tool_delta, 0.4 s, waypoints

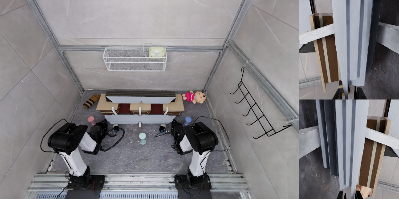R 188 833 499, 1 30 95, -2 -95 30, 12. L -322 834 501, 0 30 95, -1 95 -30, 13. Camera 888, 0 76 65, 100 0 0

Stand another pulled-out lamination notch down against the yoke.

R497523490498499497488 L498478490501499502487
